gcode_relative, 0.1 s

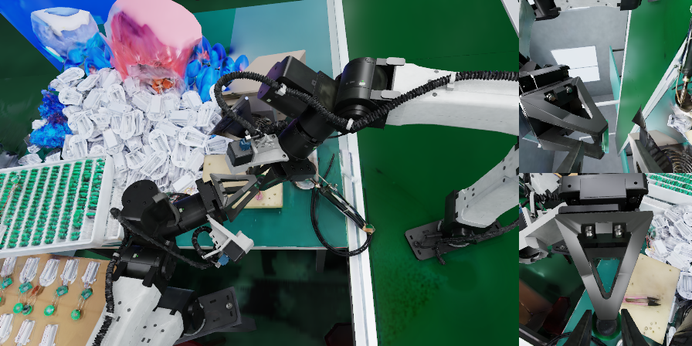R 155 62 251, -4 70 -71, 99 13 7, 27. L 153 84 240, 15 -98 -9, 8 10 -99, 44. Camera -105 58 755, 48 1 -88, -27 -95 -15

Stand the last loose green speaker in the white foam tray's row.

T1 G91 G1 X0.0 Y0.0 Z0.0 A0.0 B0.0 C0.0 S22.8
